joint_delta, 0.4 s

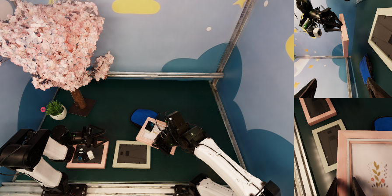R joints 33 59 48 -47 -20 -24, 183 -115 162, 22 57 -79, 91 -42 -5, 24. L joints -2 94 11 89 81 83, 220 132 156, 12 -99 0, -2 0 -100, 83. Camera -130 -75 868, 64 0 -77, 1 -100 0

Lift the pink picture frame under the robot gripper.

R597582601508470451476 L500500500500500500501
